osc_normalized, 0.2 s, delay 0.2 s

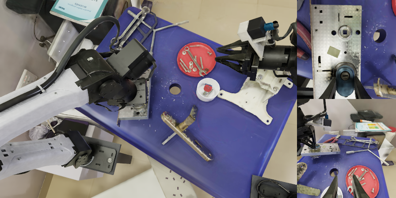R 320 -35 172, 8 96 -28, 99 -9 -4, 22. L 187 170 96, 17 -11 -98, 21 -97 14, 27. Camera 24 35 663, 28 17 -95, 22 -97 -10

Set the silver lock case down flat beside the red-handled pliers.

[0.001, 0.000, 0.010, 0.000, 0.000, 0.000, 0.53, -0.017, 0.008, -0.070, 0.014, 0.018, -0.001, 1.00]
